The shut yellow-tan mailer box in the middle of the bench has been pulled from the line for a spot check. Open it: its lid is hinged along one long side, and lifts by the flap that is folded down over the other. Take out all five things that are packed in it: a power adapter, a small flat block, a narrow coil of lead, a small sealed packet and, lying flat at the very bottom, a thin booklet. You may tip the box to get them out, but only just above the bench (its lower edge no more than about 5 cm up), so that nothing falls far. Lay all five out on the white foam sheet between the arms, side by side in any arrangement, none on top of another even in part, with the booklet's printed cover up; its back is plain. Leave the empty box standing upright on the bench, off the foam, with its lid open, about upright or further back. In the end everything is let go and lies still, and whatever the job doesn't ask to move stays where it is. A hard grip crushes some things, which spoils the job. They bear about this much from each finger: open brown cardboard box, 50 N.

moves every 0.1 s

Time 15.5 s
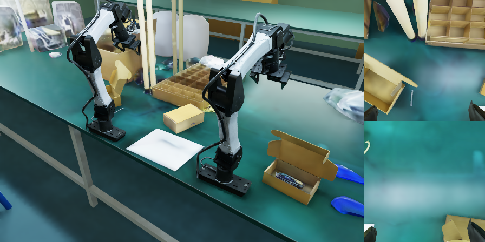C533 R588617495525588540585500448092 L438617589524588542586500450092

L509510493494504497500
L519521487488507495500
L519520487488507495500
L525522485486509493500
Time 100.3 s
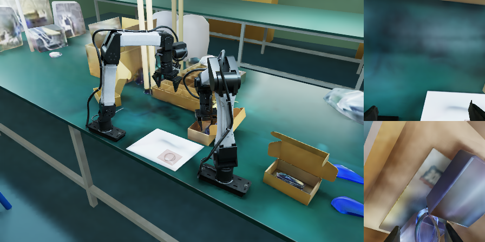C533 R531687518507600497600494507043 L483653559501600505588501452092

R503507491498497498500
R502507491498497498500
R502507492498497498500
R502504494499497498500
R502502497
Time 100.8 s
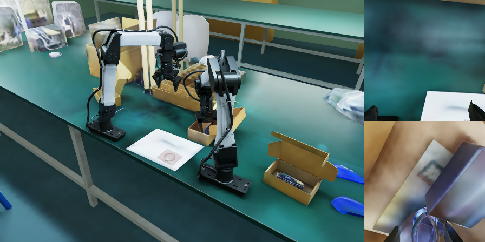C533 R532689517508600496599493508043 L483653559501600505588501452092

R501501498
hold
hold
hold
R499499500500500500495
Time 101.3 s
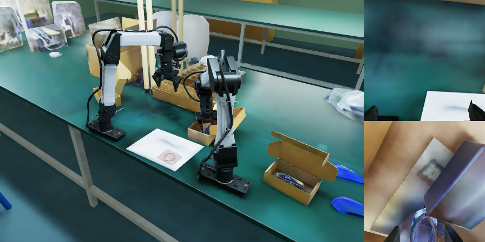C533 R532689516509600496599492510042 L483653559501600505588501452092

R500499500500500500495
R499499500500500500492
R499499500500500500492
R499499500500500500492
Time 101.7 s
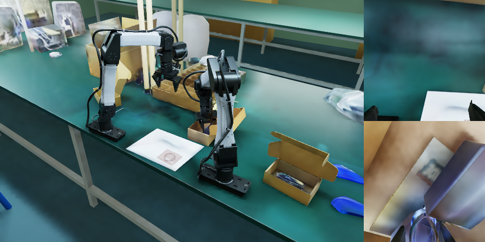C533 R532689516509600496599491510032 L483653559501600505588501452092

R499499500500500500492
R499499500500500500492
R499499500500500500492
R499499500500500501492
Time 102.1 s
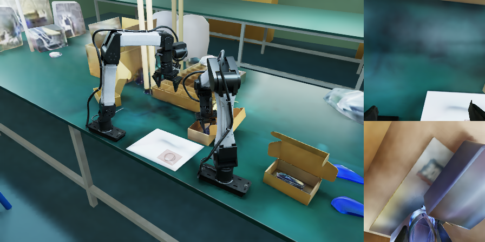C533 R532689516509599496599491510027 L483653559501600505588501452092

R499499501500500501495
R499499501500500501506
hold
hold
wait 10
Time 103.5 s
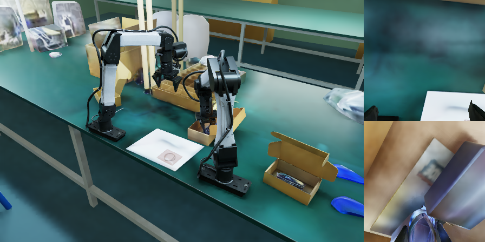C533 R532689516509600496599491510027 L483653559501600505588501452092

hold
R499488501
R498476501
R492458503
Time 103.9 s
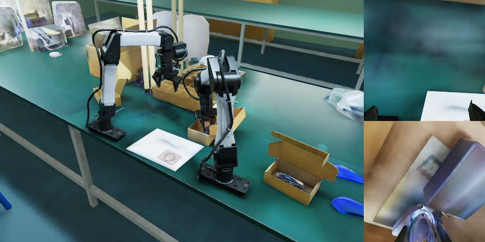C533 R532685516510599493599491511027 L483653559501600505588501452092

R487444505
R474456501505498501500
R464476495505497502500
R460493484501496501500
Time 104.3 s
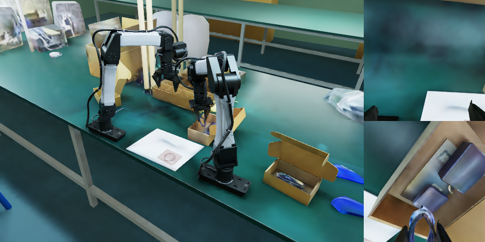C533 R523673516509600497598492517027 L483653559501600505588501452092

R460498482500496501500
R460499482500497501500
R460499482500497501500
R475499487
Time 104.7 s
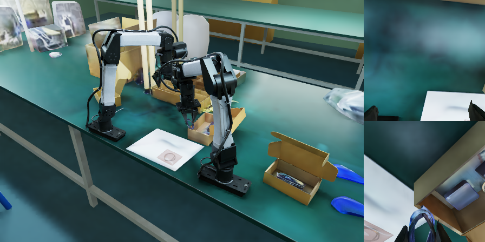C533 R509673511508600497596493525027 L483653559501600505588501452092

R474500493500500501500
R468502498500499501500
R460504499500497501500
R458511501498497499500
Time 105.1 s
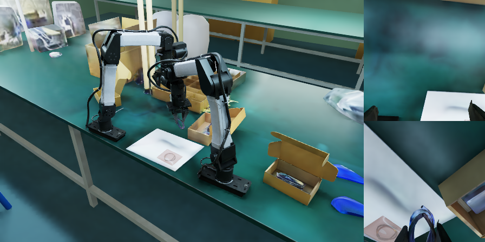C533 R497672510505600500595495530027 L483653559501600505588501452092

R460513506497497499500
R461513509497497499500
R475511505
R475514505498499499500
